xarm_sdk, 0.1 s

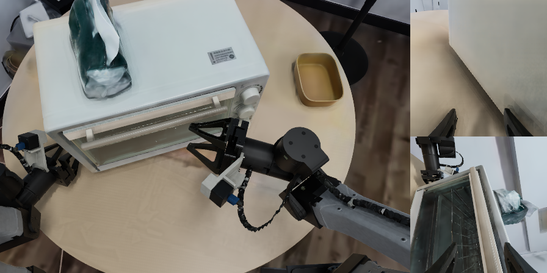R 270 -3 237, 33 94 1, 28 -11 95, 55. L 339 313 43, 86 -39 -32, -34 -92 22, 56. Camera 58 -3 730, 40 -4 -92, -5 -100 2
right.set_servo_cartesian([269.7, -3.3, 237.1, 89.3, -17.7, 161.1])
right.set_gripper_position(499)
left.set_servo_cartesian([339.5, 312.6, 42.8, 144.6, -67.3, 13.1])
left.set_gripper_position(507)

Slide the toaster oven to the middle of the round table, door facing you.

right.set_servo_cartesian([279.8, -20.2, 228.2, 93.0, -8.5, 159.9])
right.set_gripper_position(506)
left.set_servo_cartesian([340.5, 315.6, 45.9, 144.3, -67.8, 14.4])
left.set_gripper_position(514)
